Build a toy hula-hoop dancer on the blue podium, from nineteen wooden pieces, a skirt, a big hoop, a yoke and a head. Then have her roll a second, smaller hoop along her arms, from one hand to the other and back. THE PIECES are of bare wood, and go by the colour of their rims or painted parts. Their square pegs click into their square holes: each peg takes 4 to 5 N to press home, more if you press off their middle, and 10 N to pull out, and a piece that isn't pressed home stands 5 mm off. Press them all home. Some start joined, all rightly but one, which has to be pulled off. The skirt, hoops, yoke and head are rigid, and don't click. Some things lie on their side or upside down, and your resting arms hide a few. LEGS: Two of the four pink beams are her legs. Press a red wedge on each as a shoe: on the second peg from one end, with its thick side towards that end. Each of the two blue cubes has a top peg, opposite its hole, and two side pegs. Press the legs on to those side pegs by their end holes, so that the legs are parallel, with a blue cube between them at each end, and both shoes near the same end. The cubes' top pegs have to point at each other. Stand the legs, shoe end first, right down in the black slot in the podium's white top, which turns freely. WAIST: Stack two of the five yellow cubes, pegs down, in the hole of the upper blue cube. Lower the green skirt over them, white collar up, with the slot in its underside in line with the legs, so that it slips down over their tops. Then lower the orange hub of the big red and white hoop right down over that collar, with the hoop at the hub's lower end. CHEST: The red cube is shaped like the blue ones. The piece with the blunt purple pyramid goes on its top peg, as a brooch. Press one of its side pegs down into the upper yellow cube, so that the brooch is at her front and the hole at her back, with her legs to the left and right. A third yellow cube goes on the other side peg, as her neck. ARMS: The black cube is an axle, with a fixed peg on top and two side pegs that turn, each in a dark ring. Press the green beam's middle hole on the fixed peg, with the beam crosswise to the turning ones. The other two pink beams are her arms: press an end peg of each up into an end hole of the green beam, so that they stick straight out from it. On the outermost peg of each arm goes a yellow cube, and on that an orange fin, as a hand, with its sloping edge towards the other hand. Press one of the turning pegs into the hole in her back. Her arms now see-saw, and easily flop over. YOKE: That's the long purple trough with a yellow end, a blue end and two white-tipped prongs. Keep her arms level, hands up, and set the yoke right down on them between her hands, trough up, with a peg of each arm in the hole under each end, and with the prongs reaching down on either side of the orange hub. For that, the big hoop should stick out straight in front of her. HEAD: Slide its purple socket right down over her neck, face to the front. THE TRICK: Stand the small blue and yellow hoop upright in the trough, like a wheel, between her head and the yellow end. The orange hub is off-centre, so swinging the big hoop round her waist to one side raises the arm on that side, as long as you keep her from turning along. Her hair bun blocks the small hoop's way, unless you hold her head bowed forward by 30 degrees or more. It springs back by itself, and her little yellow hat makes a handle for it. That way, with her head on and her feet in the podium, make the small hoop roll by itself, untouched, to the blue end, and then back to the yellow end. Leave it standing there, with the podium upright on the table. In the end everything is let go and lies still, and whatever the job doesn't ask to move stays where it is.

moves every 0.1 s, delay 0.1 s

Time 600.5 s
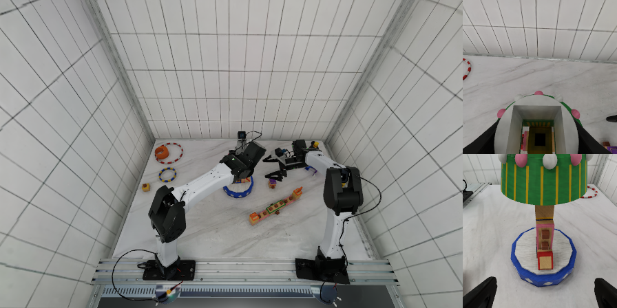C550 R536686386405531504504500600091 L506660386493551586600503507052

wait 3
L501506500
L501511500
L501516500
L500516500
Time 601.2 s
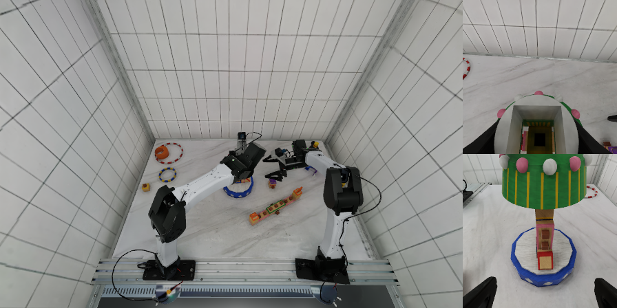C550 R536686386405531504504500600091 L506662386493551586600503507052

L501515501
L502514501
L502513501
L502513501
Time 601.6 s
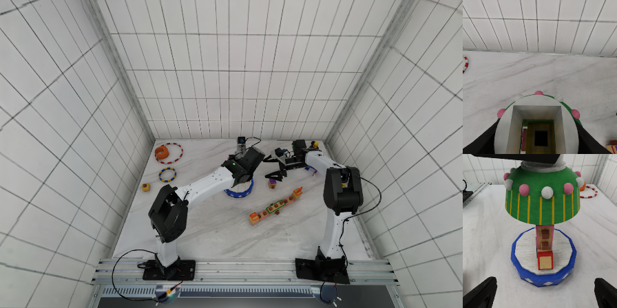C550 R536686386405531504504500600091 L506668386493551585600504507052

L502514501
L501518500
L501521500
L502520500
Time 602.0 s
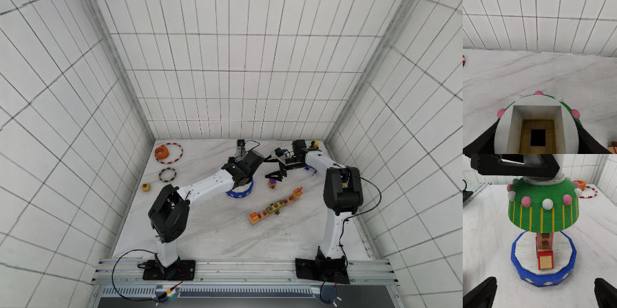C550 R536686386405531504504500600091 L506672386493550586600502507052

L503520501
L503522501
L502524501
L502526501
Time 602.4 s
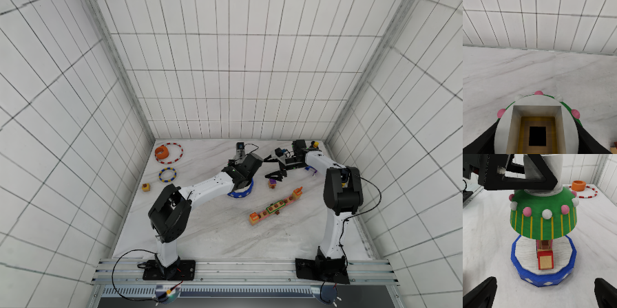C550 R536686386405531504504500600091 L506675386493550586600501507052

L502528502
L503529502498500502490
L503529501497500503490
L503529501497500503490
